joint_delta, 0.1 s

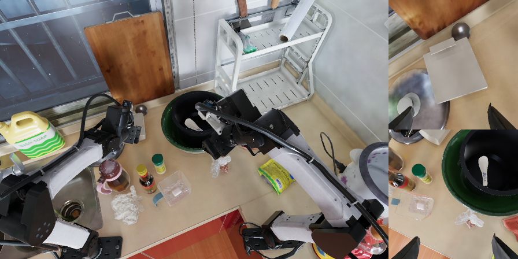R joints 36 74 88 -70 -3 -5, 242 -119 281, 41 38 -83, 67 -74 0, 78. L joints -23 88 61 -22 -18 0, 397 202 141, 69 6 -72, -17 -96 -24, 79. Camera -112 -47 875, 55 -2 -83, -5 -100 -1

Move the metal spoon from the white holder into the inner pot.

R500500500500500500501 L514577558524491387501
